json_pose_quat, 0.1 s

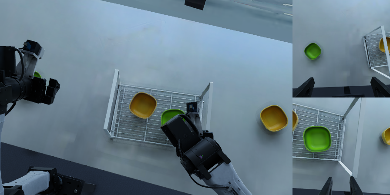R 249 -122 208, 45 -11 -89, 22 -95 23, 30. L 269 345 313, 48 -2 -88, -4 -100 0, 95. Camera 59 -15 1057, 31 8 -95, 25 -97 0
{"right": {"position": [0.249, -0.122, 0.208], "rotation": [0.087, 0.962, 0.135, 0.222], "gripper": 0.030}, "left": {"position": [0.269, 0.345, 0.313], "rotation": [0.007, 0.968, -0.020, 0.248], "gripper": 0.095}}

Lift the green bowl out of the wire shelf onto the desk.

{"right": {"position": [0.254, -0.091, 0.193], "rotation": [0.110, 0.956, 0.137, 0.236]}}
